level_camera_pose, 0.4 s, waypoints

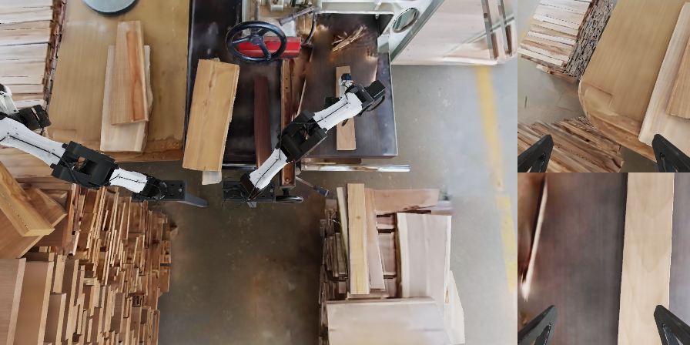R 309 998 435, -6 92 38, 100 6 1, 94. L -740 827 322, -33 82 47, 91 15 38, 95. Camera 1087, 0 98 17, 100 0 0
R577750359494592538600506501094 L315707330467582547591515538095

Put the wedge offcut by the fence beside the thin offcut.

R550747355498591542600501502094
